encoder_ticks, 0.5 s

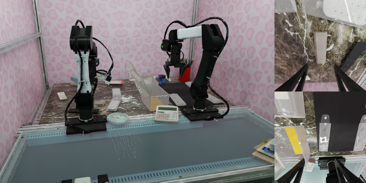R joints 22 76 67 -80 1 25, 195 -225 160, 1 -1 -100, -4 -100 1, 74. L joints -9 92 62 -61 0 86, 267 259 80, -1 1 -100, -100 10 1, 65. Camera -1050 275 520, 92 -20 -32, -21 -98 0
2304,2912,2807,1133,2061,2332,74,1942,3093,2758,1355,2044,3028,65

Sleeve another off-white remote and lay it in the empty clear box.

2293,2756,2583,1192,2054,2323,74,1942,3093,2758,1355,2044,3028,66
